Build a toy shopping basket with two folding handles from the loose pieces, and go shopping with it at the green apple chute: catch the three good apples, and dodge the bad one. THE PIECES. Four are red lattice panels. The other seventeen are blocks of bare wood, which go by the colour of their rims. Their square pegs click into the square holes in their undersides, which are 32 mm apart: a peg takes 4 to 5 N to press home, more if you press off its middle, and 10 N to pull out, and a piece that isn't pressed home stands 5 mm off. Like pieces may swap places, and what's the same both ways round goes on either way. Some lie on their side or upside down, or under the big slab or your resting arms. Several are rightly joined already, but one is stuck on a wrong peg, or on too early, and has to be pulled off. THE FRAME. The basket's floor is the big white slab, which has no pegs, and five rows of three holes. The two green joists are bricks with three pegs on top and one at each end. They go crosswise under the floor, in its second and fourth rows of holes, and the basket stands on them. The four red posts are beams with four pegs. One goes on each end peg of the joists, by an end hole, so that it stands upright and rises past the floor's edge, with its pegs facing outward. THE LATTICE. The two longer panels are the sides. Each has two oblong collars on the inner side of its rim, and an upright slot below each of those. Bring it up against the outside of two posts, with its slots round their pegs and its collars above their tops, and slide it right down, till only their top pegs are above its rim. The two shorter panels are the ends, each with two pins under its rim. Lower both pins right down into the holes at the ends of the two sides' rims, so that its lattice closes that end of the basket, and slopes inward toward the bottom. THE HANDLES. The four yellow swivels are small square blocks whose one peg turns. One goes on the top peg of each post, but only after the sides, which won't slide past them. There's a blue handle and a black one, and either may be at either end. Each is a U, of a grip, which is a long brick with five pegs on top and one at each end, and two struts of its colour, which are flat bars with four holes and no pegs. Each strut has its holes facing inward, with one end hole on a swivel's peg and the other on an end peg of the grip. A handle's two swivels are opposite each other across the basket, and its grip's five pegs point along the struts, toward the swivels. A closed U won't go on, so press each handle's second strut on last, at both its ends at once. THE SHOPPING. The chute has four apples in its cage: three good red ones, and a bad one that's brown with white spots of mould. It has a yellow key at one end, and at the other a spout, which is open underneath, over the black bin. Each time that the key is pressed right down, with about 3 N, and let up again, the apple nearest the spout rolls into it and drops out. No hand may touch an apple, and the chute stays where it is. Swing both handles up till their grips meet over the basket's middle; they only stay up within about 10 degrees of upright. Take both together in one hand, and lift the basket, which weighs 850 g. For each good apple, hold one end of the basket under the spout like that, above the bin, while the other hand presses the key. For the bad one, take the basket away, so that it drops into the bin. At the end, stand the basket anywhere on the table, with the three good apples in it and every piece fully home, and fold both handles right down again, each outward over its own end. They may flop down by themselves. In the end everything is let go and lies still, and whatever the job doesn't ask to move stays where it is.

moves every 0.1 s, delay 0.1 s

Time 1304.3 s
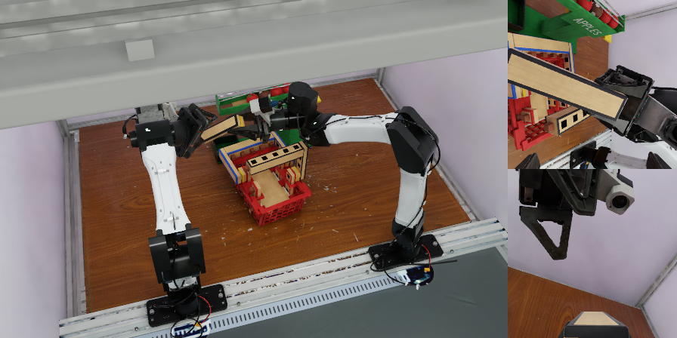C548 R488710480402497480483457589031 L477700467559547566546414521071

R504480488527503514490 L504489494486496475500
R505481489527503514490 L505491495487497478500
R505482489527504514490 L504493495488498480500
R506482489526504514490 L503496497490499483500
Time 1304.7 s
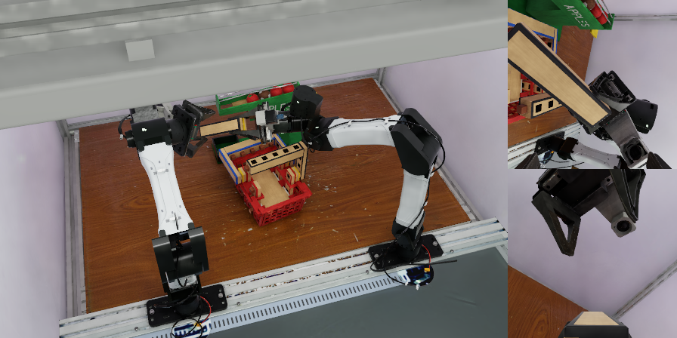C548 R490706476403492478489435575031 L477696465564541565526409531071

R506482489525504514490 L502497498491499486500
R504484492519504511490 L502499500493500490500
R504485494517504510490 L501501501495501493500
R504486495515504509490 L501503501496501495500
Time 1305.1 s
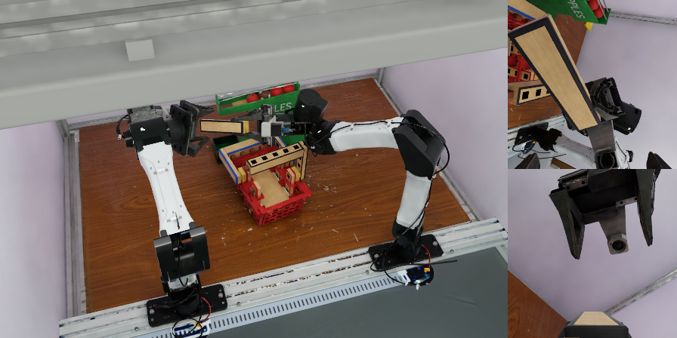C548 R491704472403487477497419558031 L478694464567538564516408537071

R504487495514504509490 L500504502497500496500
R504488494514504509490 L500504502497500497500
R504488494513504509490 L500504502497501497500
R503489495512504508490 L500504502498501497500
